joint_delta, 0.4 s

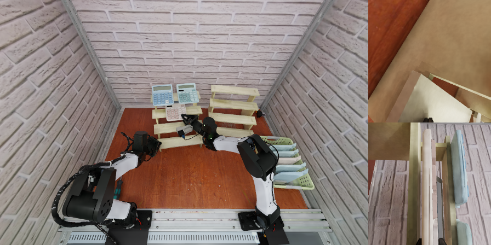R joints 29 125 75 51 -16 -91, 486 65 191, 66 75 2, -2 -1 100, 12. L joints -8 86 36 9 18 -73, 372 202 76, 66 -40 -63, 52 -35 77, 0. Camera -48 60 799, 63 0 -78, 0 -100 1

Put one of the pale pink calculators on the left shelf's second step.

R496502495501496498488 L500512490465488496500
